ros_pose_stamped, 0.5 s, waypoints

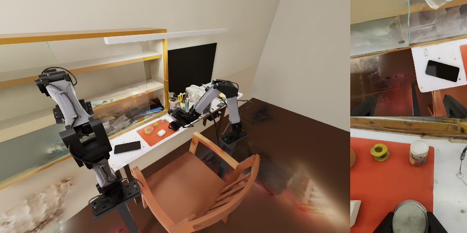R 305 -65 25, 72 22 -66, 31 -95 2, 44. L 273 444 307, 48 0 -88, 0 -100 0, 90. Camera -402 326 689, 70 -42 -58, -51 -86 0
right_pose: {position: {x: 0.3049, y: -0.0651, z: 0.0250}, orientation: {x: -0.899, y: -0.146, z: -0.410, w: 0.056}}
right_gripper: {position: 0.0443}
left_pose: {position: {x: 0.2733, y: 0.4439, z: 0.3066}, orientation: {x: -0.969, y: -0.001, z: -0.246, w: 0.001}}
left_gripper: {position: 0.0897}

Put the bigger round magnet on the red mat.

right_pose: {position: {x: 0.3048, y: -0.0632, z: 0.0264}, orientation: {x: -0.896, y: -0.147, z: -0.414, w: 0.058}}
right_gripper: {position: 0.0858}
left_pose: {position: {x: 0.2733, y: 0.4439, z: 0.3066}, orientation: {x: -0.969, y: 0.000, z: -0.245, w: 0.001}}
left_gripper: {position: 0.0904}
